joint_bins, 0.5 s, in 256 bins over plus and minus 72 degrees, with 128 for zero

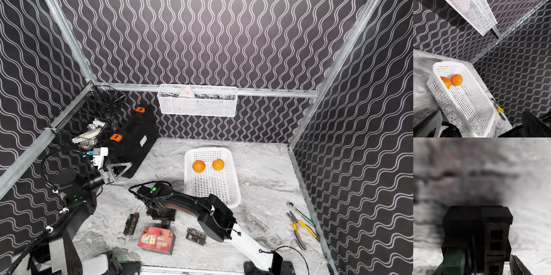R joints 64 144 126 -73 0 68, 212 128 21, -1 -1 -100, -8 -100 1, 56. L joints 23 75 36 48 81 -58, 324 262 294, 54 -84 1, -55 -34 76, 81. Camera -74 -43 884, 68 -2 -73, -1 -100 1

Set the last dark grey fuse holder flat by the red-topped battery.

128 128 133 123 128 128 154 128 128 128 128 128 128 222
